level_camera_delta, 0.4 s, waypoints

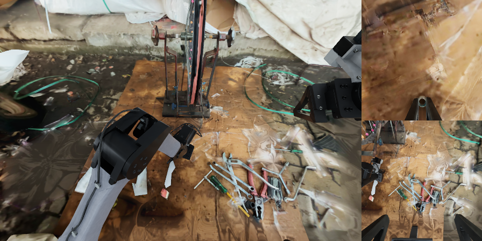R 300 250 221, 0 88 47, 100 -1 1, 92. L 16 696 361, 17 87 46, 93 2 -38, 11. Camera 711, 0 79 61, 100 0 0

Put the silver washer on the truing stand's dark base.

R500500500 L487475474504501496496
